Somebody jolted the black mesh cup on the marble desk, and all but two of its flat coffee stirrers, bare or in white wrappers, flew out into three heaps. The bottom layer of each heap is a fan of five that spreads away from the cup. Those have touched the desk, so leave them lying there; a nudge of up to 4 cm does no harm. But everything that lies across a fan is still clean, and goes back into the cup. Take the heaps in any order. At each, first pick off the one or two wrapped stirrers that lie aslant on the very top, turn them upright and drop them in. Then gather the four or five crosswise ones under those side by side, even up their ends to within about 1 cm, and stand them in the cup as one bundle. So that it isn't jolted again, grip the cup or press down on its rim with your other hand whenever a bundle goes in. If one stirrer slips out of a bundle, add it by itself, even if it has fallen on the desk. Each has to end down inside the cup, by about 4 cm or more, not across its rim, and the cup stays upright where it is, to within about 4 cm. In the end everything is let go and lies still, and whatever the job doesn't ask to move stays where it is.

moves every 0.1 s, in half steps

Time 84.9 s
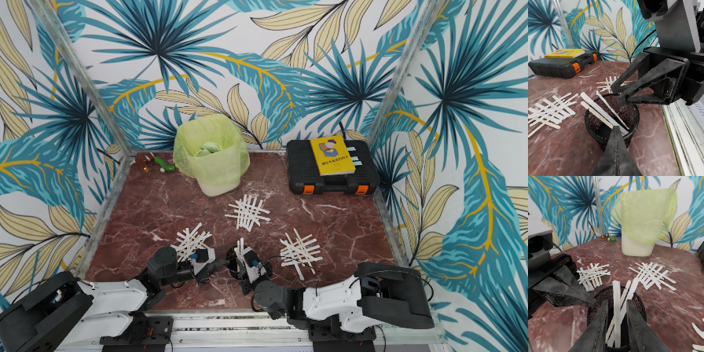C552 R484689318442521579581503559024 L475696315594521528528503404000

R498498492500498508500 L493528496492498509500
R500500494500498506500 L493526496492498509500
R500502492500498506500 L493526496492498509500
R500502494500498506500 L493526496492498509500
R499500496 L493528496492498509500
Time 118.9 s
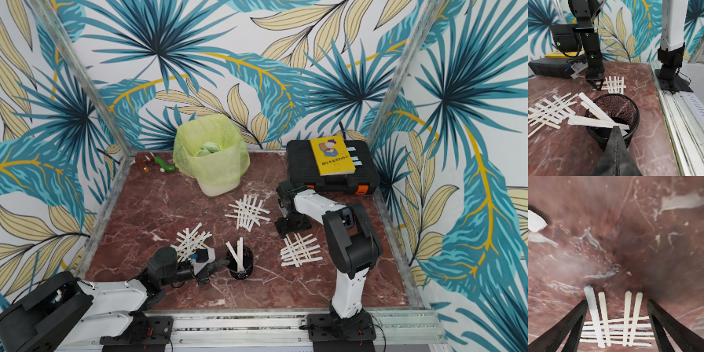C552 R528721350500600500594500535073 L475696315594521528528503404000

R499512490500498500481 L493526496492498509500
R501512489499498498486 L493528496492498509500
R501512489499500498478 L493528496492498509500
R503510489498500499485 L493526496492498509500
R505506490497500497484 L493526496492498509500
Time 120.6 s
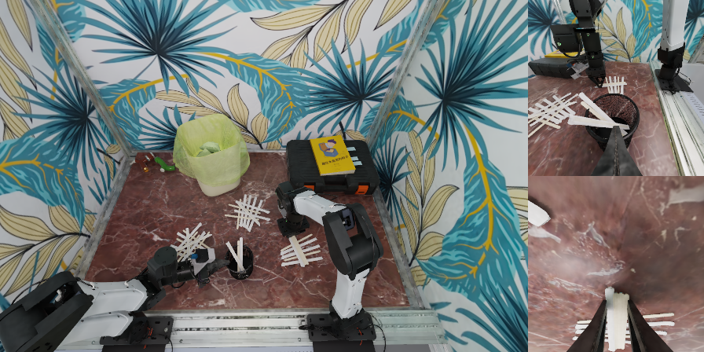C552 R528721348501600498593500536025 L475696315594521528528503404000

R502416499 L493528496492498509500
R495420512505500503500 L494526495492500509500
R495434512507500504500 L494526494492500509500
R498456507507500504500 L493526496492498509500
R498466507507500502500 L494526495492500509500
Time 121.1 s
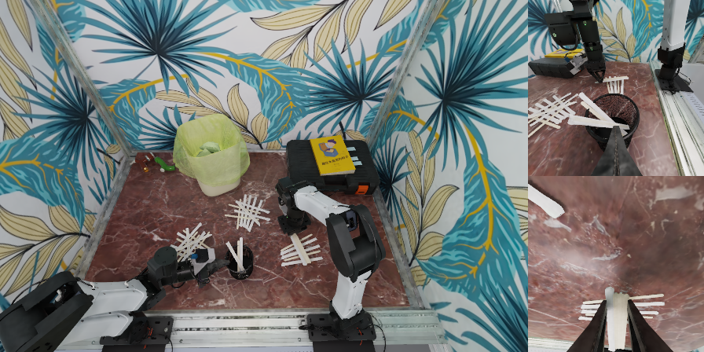C552 R529715348502600495593500536025 L475696315594521528528503404000

R495466512509500503500 L494526495492500509500
R496466514509500503500 L493526496492498509500
R494468514510500505500 L494526495492500509500
R494478514507500504500 L493526496492498509500
R498490507 L493526496492498509500
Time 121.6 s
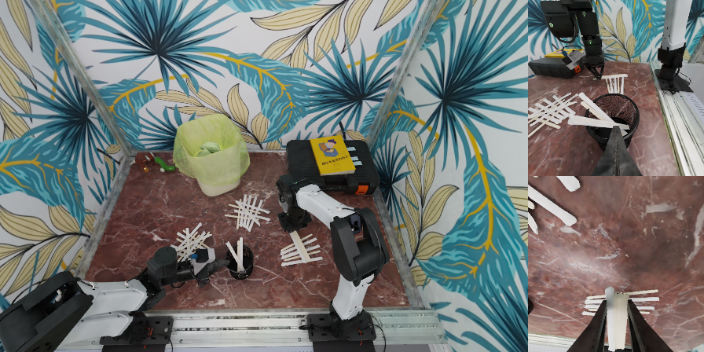C552 R528711349500600499593500536025 L475696315594521528528503404000

L493526496492498509500
L493526496492498509500
L493526496492498509500
L493528496492498509500
L493528496492498509500
L493528496492498509500
L493526496492498509500
L493526496492498509500
L493526496492500509500
L493526496492498509500
R491456499515498508500 L494526495492500509500
R486410496528496517500 L494526495492500509500
R475374493541494525500 L493526496492498509500
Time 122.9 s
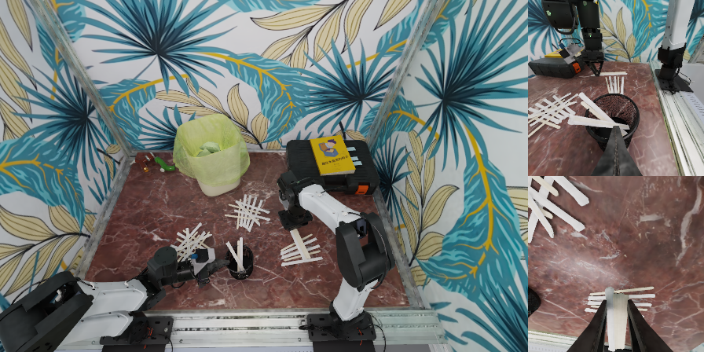C552 R527703350496600508593501536025 L475696315594521528528503404000

R464362484547492530500 L494526495492500509500
R450382473544490528500 L494526495492500509500
R443402469539490526500 L493526496492498509500
R433416472540492528500 L494526495492500509500
R428416478542496529500 L494526495492500509500
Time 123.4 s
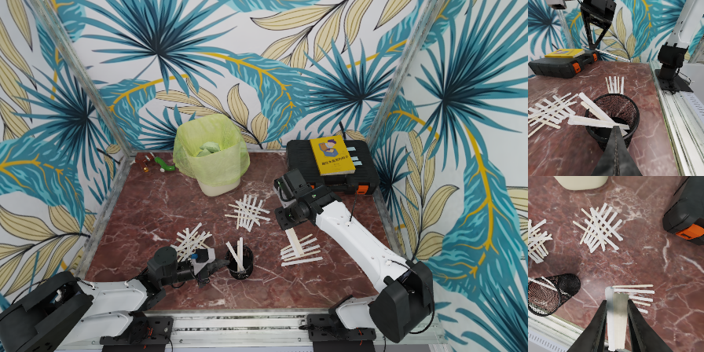C552 R517679344477591535589506545025 L475696315594521528528503404000

R425420479547498532500 L493526496492498509500
R422422484550500533500 L494526495492500509500
R423430486552502532500 L494526495492500509500
R421430488552504534500 L493526496492498509500
R421436488555506536500 L494526495492500509500
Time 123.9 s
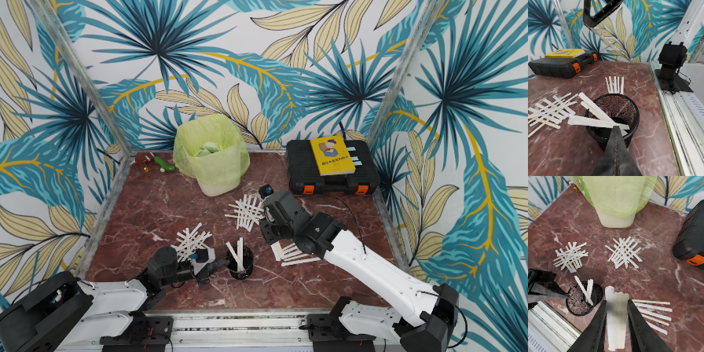C552 R502667335459574554584507554025 L475696315594521528528503404000

R423438488556506539500 L493526496492498509500
R429442488556506541500 L493526496492498509500
R435442486558508545500 L493526496492498509500
R443444484558508547500 L493526496492500509500
R448446480559508549500 L493526496492498509500
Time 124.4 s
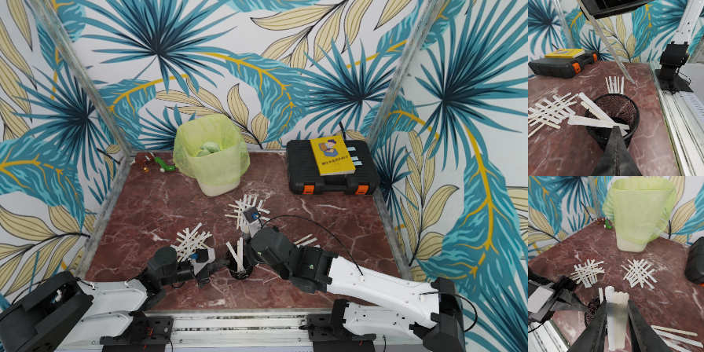C552 R489666326445548569579504561025 L475696315594521528528503404000

R451466482552508547500 L494526495492500509500
R449482484546508542500 L494526494492500509500
R466504492534510536500 L493528496492498509500
R484522495523510528500 L494526495492500509500
R500506500514510527500 L493526496492498509500
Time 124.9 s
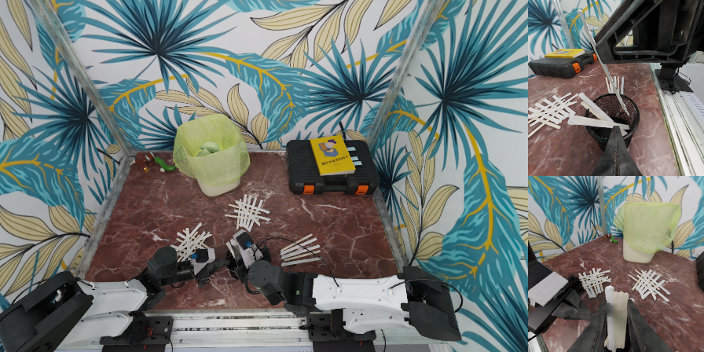C552 R482675321441529575579500562025 L475696315594521528528503404000

R502508499512508526500 L493526496492498509500
R501514498509506522500 L493526496492498509500
R502530493507504517500 L493528496492498509500
R503516495507504515500 L493526496492498509500
R501502496505504517500 L493526496492498509500
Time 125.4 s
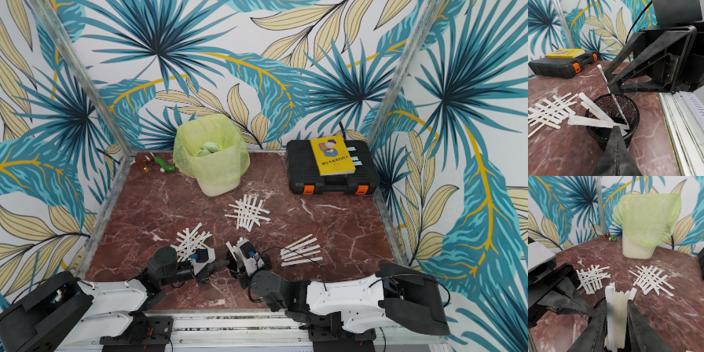C552 R482683320441525577580502561025 L475696315594521528528503404000

R499496498505504517500 L493526496492498509500
R501506496505502515500 L493528496492500509500
R503510497503502511500 L493528496492498509500
R505506496503502511500 L494526495492500509500
R503500495504504513500 L494526494492500509500
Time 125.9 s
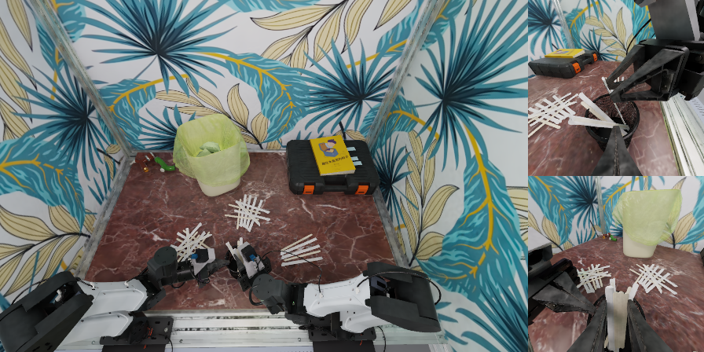C552 R482687319441523577580503561025 L475696315594521528528503404000

R503502495503504511500 L493526496492498509500
R505506494503502510500 L494526495492500509500
R506502498503502511500 L493526496492500509500
R506498498503504511518 L493526496492498509500
R504494499503502510518 L494526495492500509500
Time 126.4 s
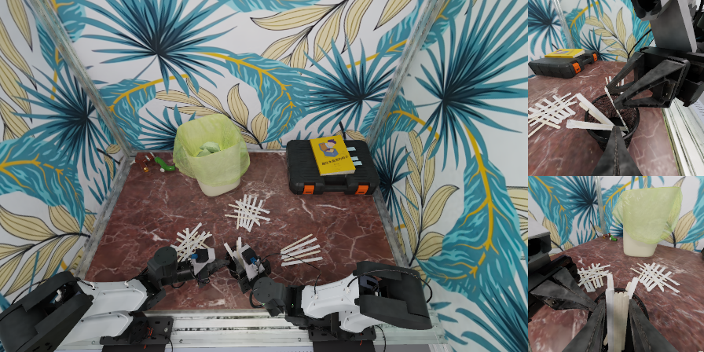C552 R482689319440522577580503560036 L475696315594521528528503404000

R504492499502502508512 L494526494492500509500
R506490500502502508500 L493526496492498509500
R506490500502502508500 L494526495492500509500
R506490500502502508500 L494526495492500509500
R504490501502502508500 L493526496492498509500
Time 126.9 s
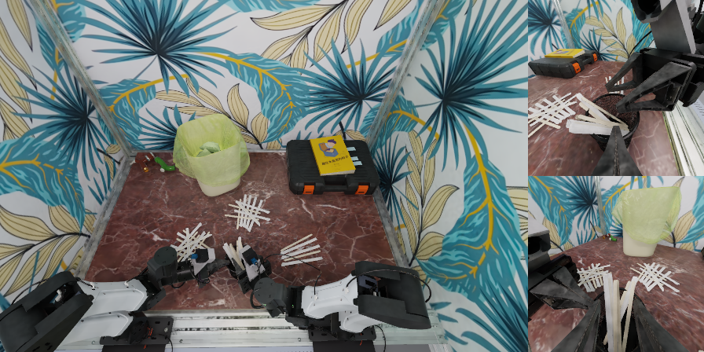C552 R483689319440521578580504560042 L475696315594521528528503404000

R502490499502502506500 L494526495492500509500
R500492500 L493526496492498509500
R499496498 L493526496492498509500
L494526495492500509500
L493526496492498509500
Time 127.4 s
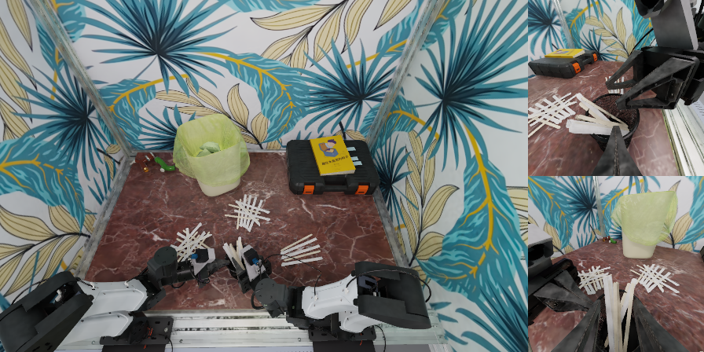C552 R483688319441519578580506560042 L475696315594521528528503404000

L493526496492498509500
L493526496492500509500
L493528496492498509500
L494526495492500509500
L494526494492500509500
L493526496492498509500
L494526495492500509500
R520486498491498492500 L493526496492498509500
R540472494485496486500 L493526496492498509500
R545470518474494477500 L493526496492498509500
R538490543464492463500 L493528496492498509500
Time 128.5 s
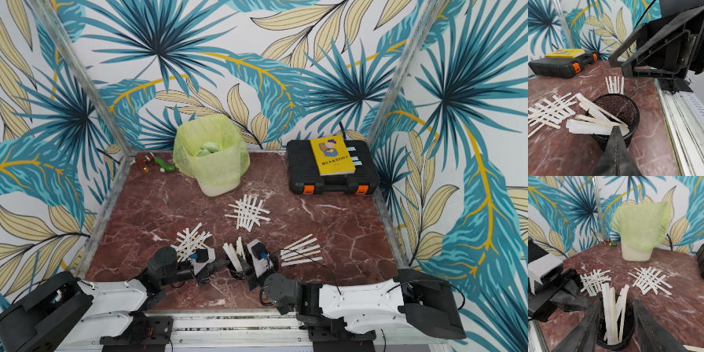C552 R488678320440522577580509560042 L475696315594521528528503404000

R527530567458490450478 L493526496492498509500
R522556566454484445478 L493526496492500509500
R514560546457482455488 L493526496492498509500
R507556544461478460500 L494528495492500509500
R502546549462478465500 L494526494492500509500
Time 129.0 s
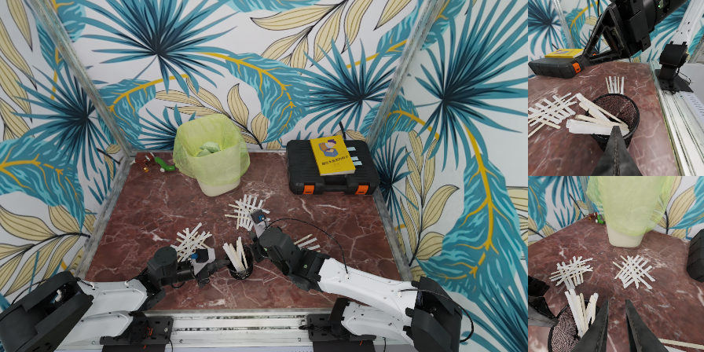C552 R493682336449552569581502558021 L475696315594521528528503404000

R500536561463480469500 L493526496492498509500
R499534567467482473500 L494526495492500509500
R498536563467480473500 L494526495492500509500
R500542561467482474500 L493526496492498509500
R502550560465484473500 L494526495492500509500
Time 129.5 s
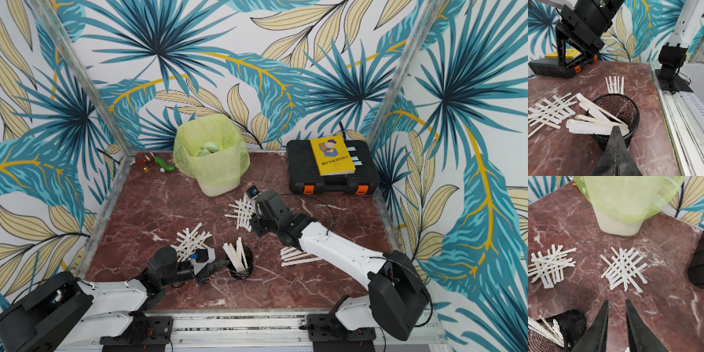C552 R494687353458572555579499562021 L475696315594521528528503404000

R501554552465484473500 L493526496492498509500
R503554543467486474500 L493526496492498509500
R504542522476488482500 L493526496492500509500
R507540508479490486500 L493526496492500509500
R507540502482492489500 L494526495492500509500
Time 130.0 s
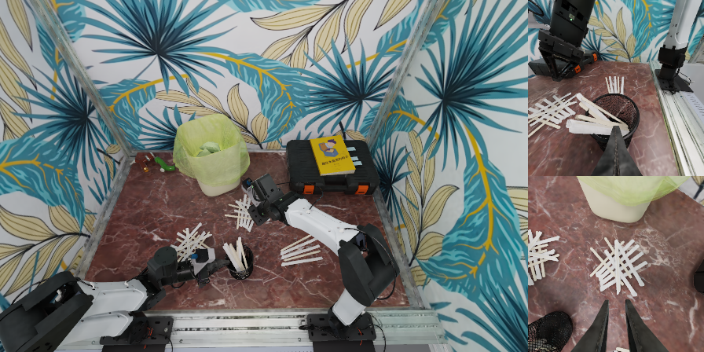C552 R495695361465584542575498566021 L475696315594521528528503404000

R503540510483494491500 L494526494492500509500
R505538509485496492500 L494526494492500509500
R505532509488496493500 L494526495492500509500
R502526508488496495500 L494526495492500509500
R501524510489498497500 L494526495492500509500
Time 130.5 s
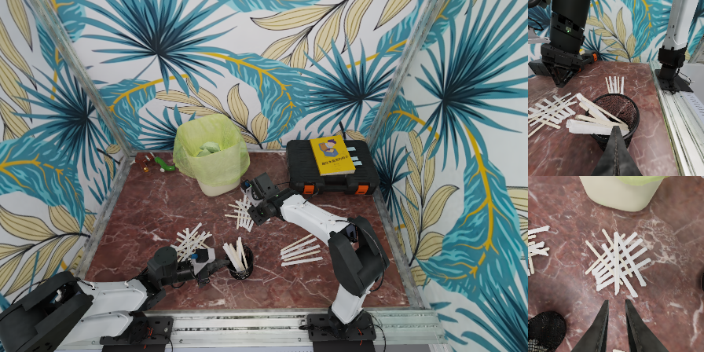C552 R495700362469588537574498567021 L475696315594521528528503404000

R501526510489498497500 L494526495492500509500
R503528510489498497500 L494526495492500509500
R502522508491498497500 L494526495492500509500
R502514506491498499500 L494526495492500509500
R501510504494498500500 L494526495492500509500
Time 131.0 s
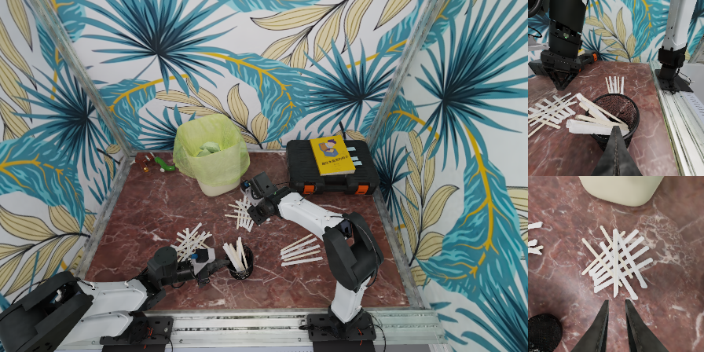C552 R495702363470589535573498568021 L475696315594521528528503404000

R501508504494498500500 L494526495492500509500
R503510503494500500500 L494526495492500509500
R503510503494500500500 L494526495492500509500
R502510501 L494526495492500509500
R502506499 L494526495492500509500
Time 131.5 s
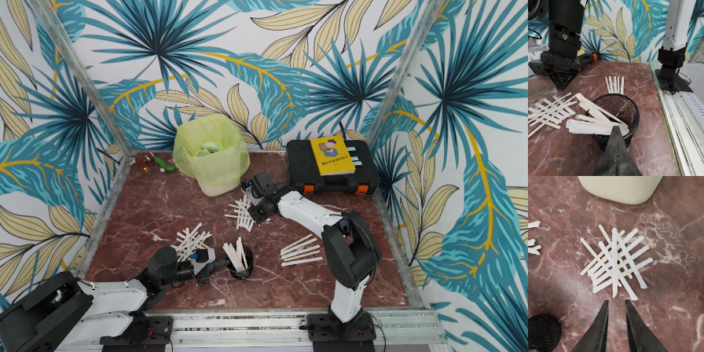C552 R495703363471590533573499568021 L475696315594521528528503404000

L494526495492500509500
L494526495492500509500
L494526495492500509500
L494526495492500509500
L494526495492500509500
L494526495492500509500
R479510521 L494526495492500509500
R460520541 L494526494492500509500
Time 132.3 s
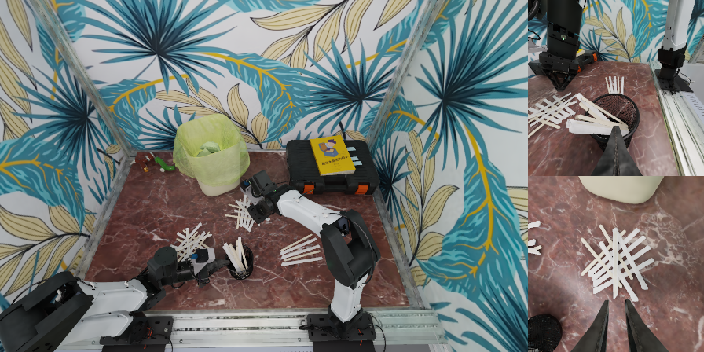C552 R494704365470590532573500568021 L475696315594521528528503404000

R445526554 L494526495492500509500
R456524541 L494526495492500509500
R469526528 L494526495492500509500
R474528518 L494526495492500509500
R476532516 L494526495492500509500
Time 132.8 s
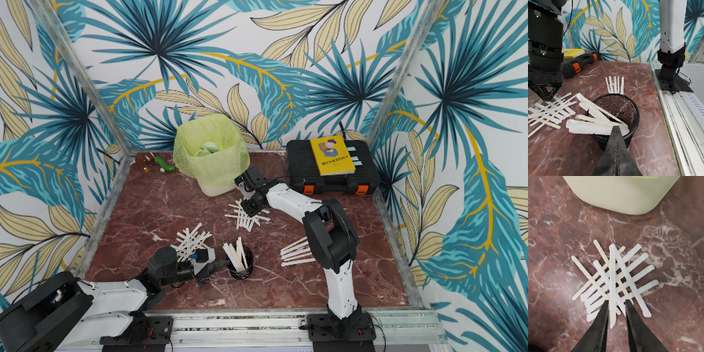C552 R488711373471591531573500568021 L475696315594521528528503404000

R476530516 L494526495492500509500
R475522514 L494526495492500509500
R475512514505502503500 L494526495492500509500
R474508512506502505500 L494526495492500509500
R478510511505502503500 L494526495492500509500
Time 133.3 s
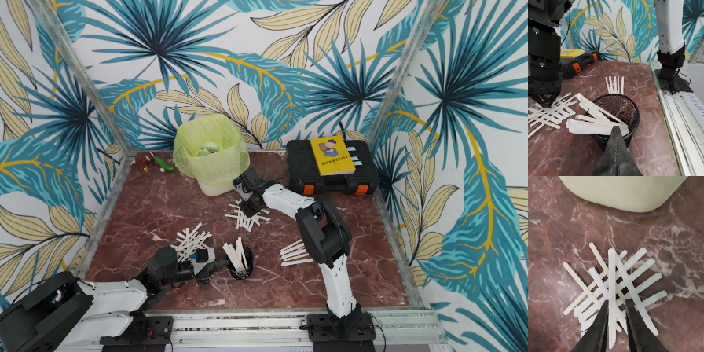C552 R486715375471591530573500568021 L475696315594521528528503404000

R480512508 L494526495492500509500
R480514508 L494526495492500509500
R481508506 L494526494492500509500
R483502505 L494526495492500509500
R484498503 L494526495492500509500
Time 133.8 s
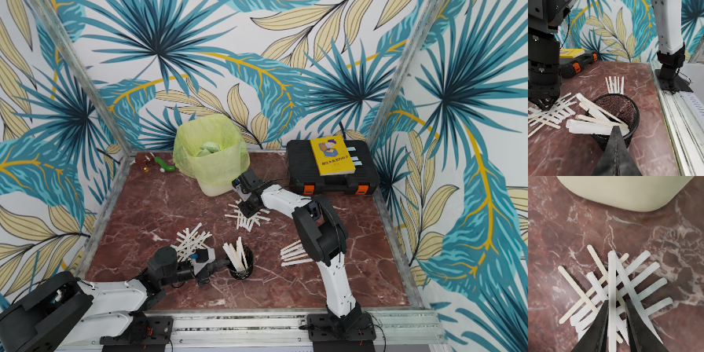C552 R485718376471591530573500568021 L475696315594521528528503404000

R486498502 L494526495492500509500
R488500502 L494526494492500509500
R487500500 L494526495492500509500
R489500499 L494526495492500509500
R494500500 L494526495492500509500
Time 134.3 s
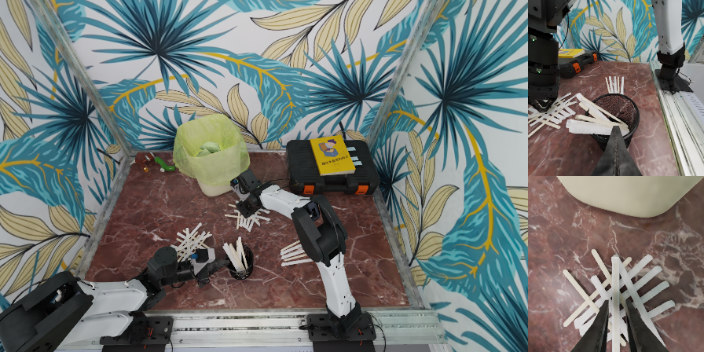C552 R483717376470590532573500568021 L475696315594521528528503404000

L494526495492500509500
R503502503 L494526495492500509500
L494526495492500509500
L494526495492500509500
L494526495492500509500
L494526495492500509500
L494526495492500509500
R501508498500504500500 L494526495492500509500
R500516494500506500500 L494526495492500509500
R500522494 L494526495492500509500
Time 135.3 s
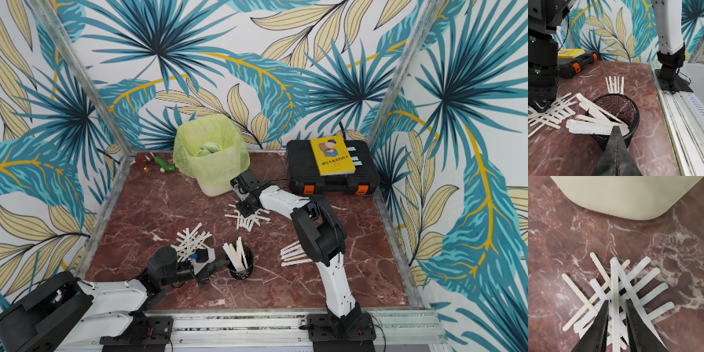C552 R483717377470589534575500566021 L475696315594521528528503404000

R501530491 L494526495492500509500
R501528489 L494526495492500509500
R501522489 L494526495492500509500
R502516487498500499480 L494526495492500509500
R502512487498500499480 L494526495492500509500
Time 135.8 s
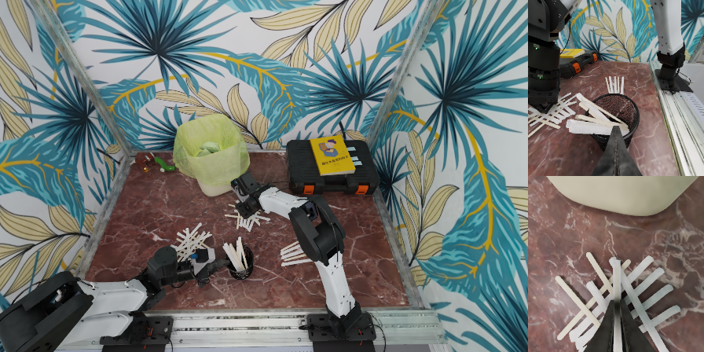C552 R483720377471589534576500565007 L475696315594521528528503404000

R503510489498500499493 L494526495492500509500
R503510489496500499494 L494526495492500509500
R503510489496500499494 L494526494492500509500
R503510489496500499494 L494526494492500509500
R514464477 L494526495492500509500
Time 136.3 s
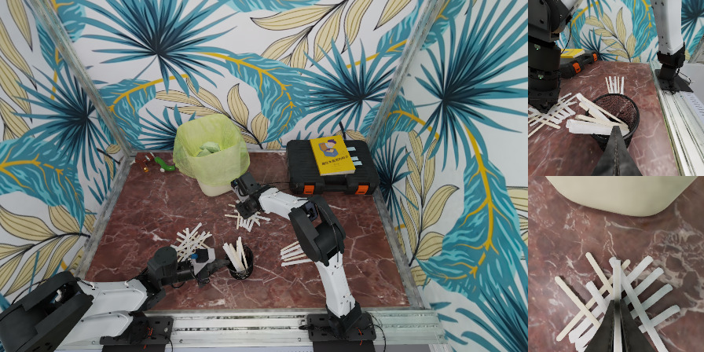C552 R483720377471589535576499565007 L475696315594521528528503404000

R524418468 L494526495492500509500
R524420468 L494526495492500509500
R513424481 L494526495492500509500
R505446494 L494526495492500509500
R501466498 L494526495492500509500
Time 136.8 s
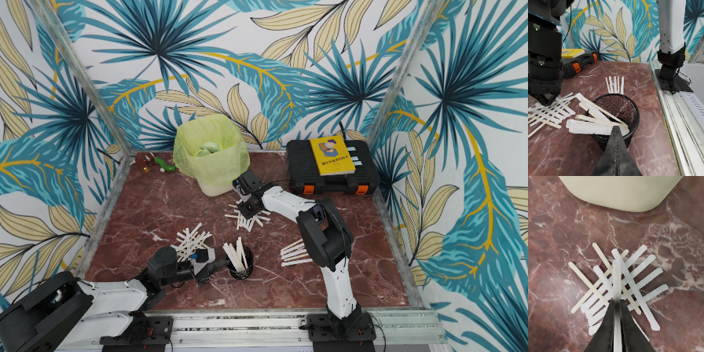C552 R486714372473591532576500565007 L475696315594521528528503404000

R501468502 L494526495492500509500
R497466505 L494526495492500509500
R495466506505498503494 L494526495492500509500
R495466510506498505494 L494526495492500509500
R493470511506498505494 L494526495492500509500
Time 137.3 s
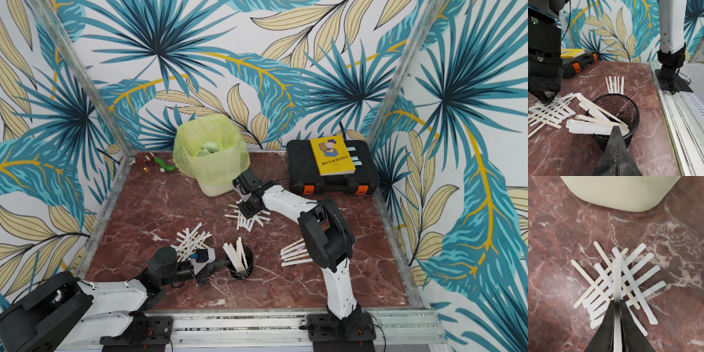C552 R486711372473591532576500565007 L475696315594521528528503404000

R496482507 L494526495492500509500
R499496502 L494526495492500509500
R502506499 L494526495492500509500
R502506499 L494526495492500509500
R502506499 L494526495492500509500
R502506499 L494526495492500509500
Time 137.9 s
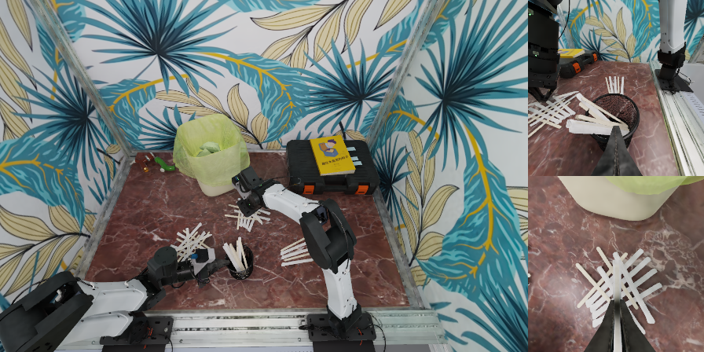C552 R485709373471590533576500565007 L475696315594521528528503404000

R502506501 L494526495492500509500
R502506501 L494526495492500509500
R502506499 L494526495492500509500
R502506499 L494526495492500509500
R502506499 L494526495492500509500
R501458498513504509494 L494526495492500509500
R500408494526508517494 L494526495492500509500
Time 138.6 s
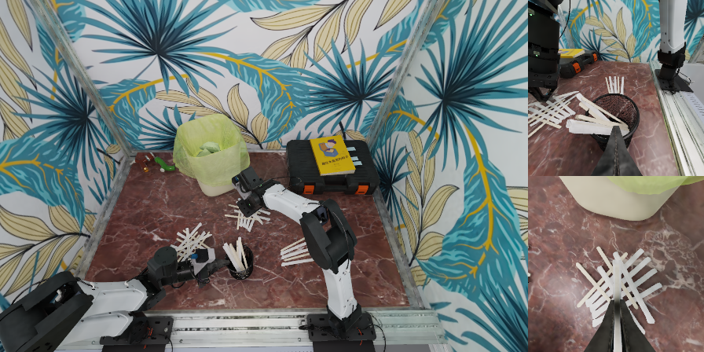C552 R486708372471589534575500566007 L475696315594521528528503404000

R497370484539512526494 L494526495492500509500
R487344483550516533494 L494526494492500509500
R475356472552518534494 L494526494492500509500
R475382466550520535494 L494526495492500509500
R476406457548522534494 L494526495492500509500
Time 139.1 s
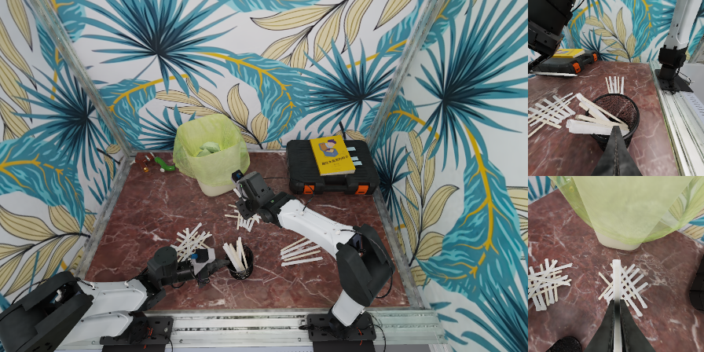C552 R483684363458571557578496562007 L475696315594521528528503404000

R478414454548524535494 L494526495492500509500
R477418453551526537494 L494526495492500509500
R479418452551526539494 L494526495492500509500
R488432474542524533494 L494526495492500509500
R493438471542526535494 L494526495492500509500
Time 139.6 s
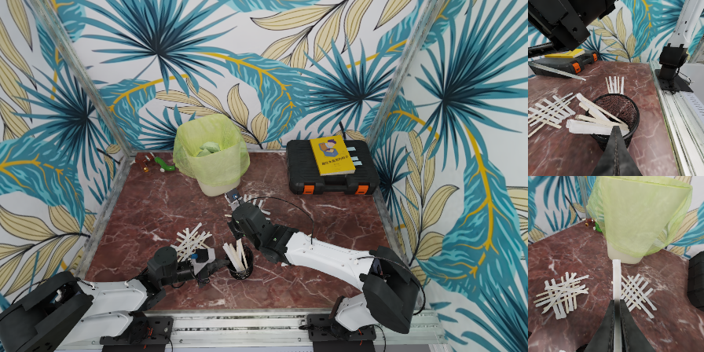C552 R478675350453547575582492556007 L475696315594521528528503404000

R497442461545526539494 L494526495492500509500
R498452438548526542494 L494526495492500509500
R499450434551526545494 L494526495492500509500
R507462441547526544494 L494526495492500509500
R513478446540526542494 L494524495492500507500
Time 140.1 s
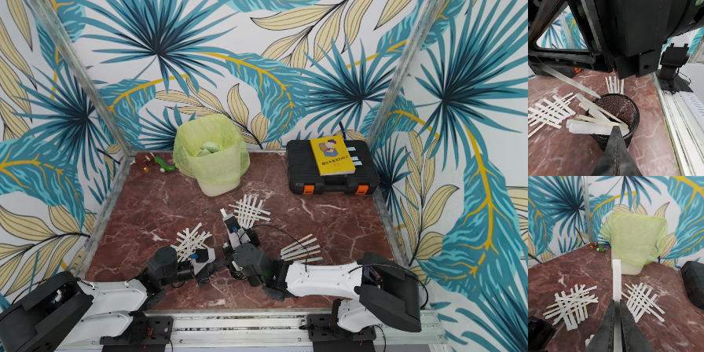C552 R475674335452519586586492550007 L475696315594521528528503404000

R516490462529522533494 L494526495492500509500
R524508470518520526494 L494526495492500509500
R529514479511516524494 L494526494492500509500
R529528479506512519494 L494526495492500509500
R523522485504510513494 L494526495492500509500
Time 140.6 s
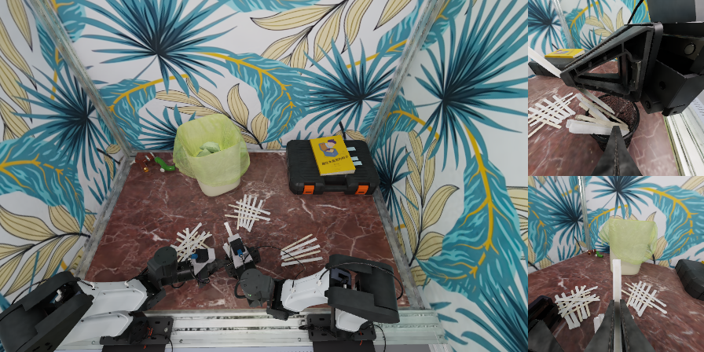C552 R477680328456507590589495544007 L475696315594521528528503404000

R519518486503508511494 L494526495492500509500
R517514487503506511494 L494526494492500509500
R516524485500506508494 L494526495492500509500
R515524487500506506494 L494526495492500509500
R513518488500506506494 L494526495492500509500
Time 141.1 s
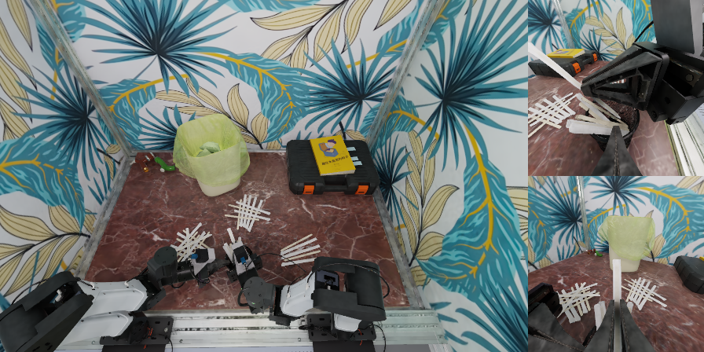C552 R479684326457505590590497543007 L475696315594521528528503404000

R514518490500504506494 L494526495492500509500
R514518490500504506494 L494526495492500509500
R514520490499504504494 L494526495492500509500
R512520490499504504494 L494526495492500509500
R510514493499504504518 L494526495492500509500
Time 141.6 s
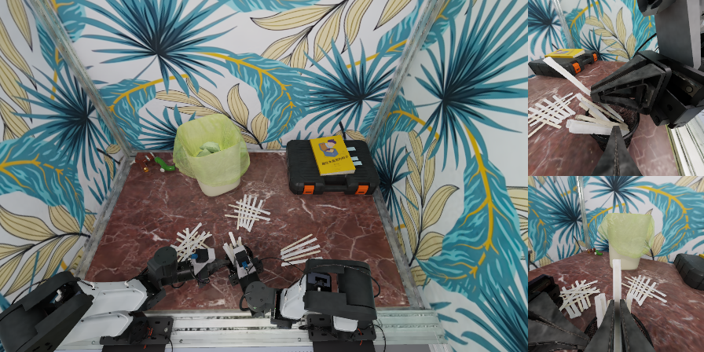C552 R480687324457504590590497543008 L475696315594521528528503404000

R511510497499504504518 L494526495492500509500
R510506497499504504514 L494526495492500509500
R510506497 L494526495492500509500
R510508497 L494526495492500509500
R510508497 L494526495492500509500
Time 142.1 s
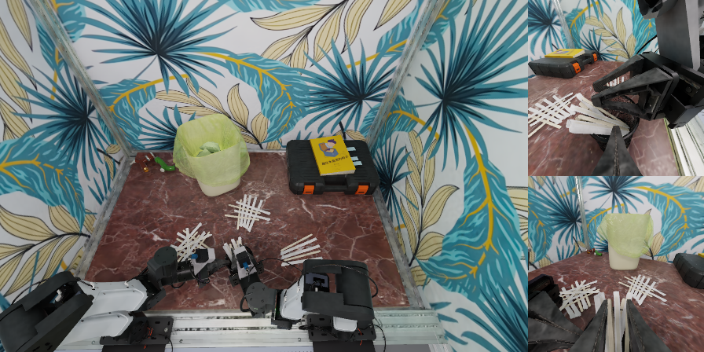C552 R480687324458504591591498542023 L475696315594521528528503404000

R508508498 L494526495492500509500
R504504499 L494526494492500509500
L494526495492500509500
L494526495492500509500
L494526495492500509500
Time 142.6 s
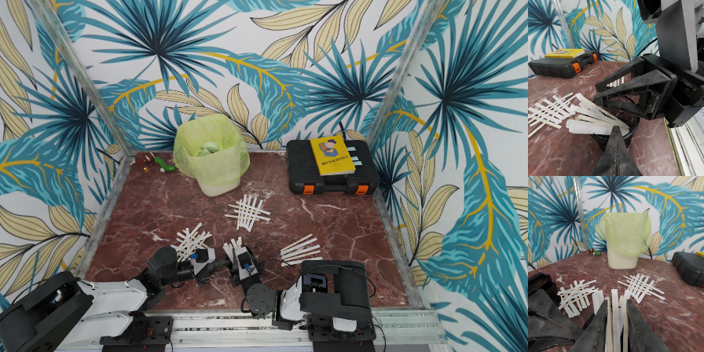C552 R481687324459504591591499541023 L475696315594521528528503404000

L494526495492500509500
L494526495492500509500
L494526495492500509500
L494526495492500509500
L494526495492500509500
L494526495492500509500
L494526495492500509500
L494526495492500509500
R517488480493502498500 L494526495492500509500
R536476460487504498500 L494526494492500509500
R538472461487504500500 L494526495492500509500
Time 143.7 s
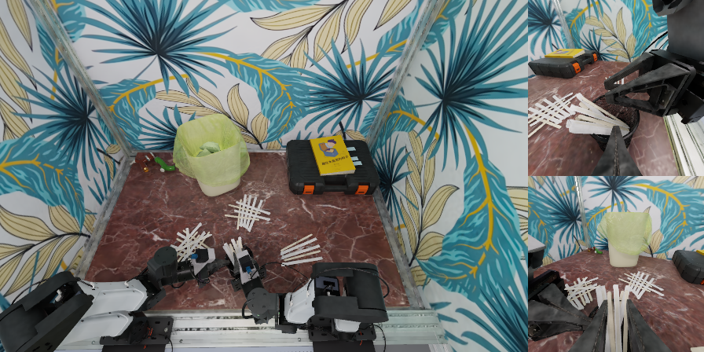C552 R483684319457506590590502543023 L475696315594521528528503404000

R542482485476514497500 L494526495492500509500
R544514506464520486500 L494526495492500509500
R545524518453522483500 L494526495492500509500
R550524527447522485500 L494526495492500509500
R560542538442522482477 L494526495492500509500
